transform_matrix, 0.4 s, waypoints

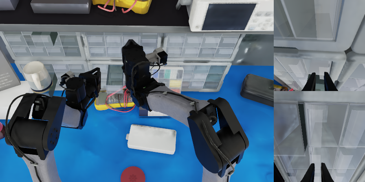R 492 16 296, 100 8 -1, -1 -1 -100, 13. L 490 153 154, 96 -26 -9, 9 -1 100, 16. Camera -141 -2 820, 63 0 -78, 1 -100 1
right matrix: 0.076 -0.014 0.997 0.492 -0.997 -0.010 0.076 0.016 0.009 -1.000 -0.015 0.296; gripper: 0.013
left matrix: 0.258 0.086 0.962 0.490 0.966 -0.014 -0.257 0.153 -0.008 0.996 -0.086 0.154; gripper: 0.016

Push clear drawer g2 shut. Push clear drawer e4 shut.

right matrix: 0.087 0.006 0.996 0.473 -0.996 -0.008 0.087 0.012 0.008 -1.000 0.005 0.305; gripper: 0.025
left matrix: 0.296 0.068 0.953 0.458 0.909 -0.328 -0.258 0.160 0.295 0.942 -0.159 0.148; gripper: 0.024
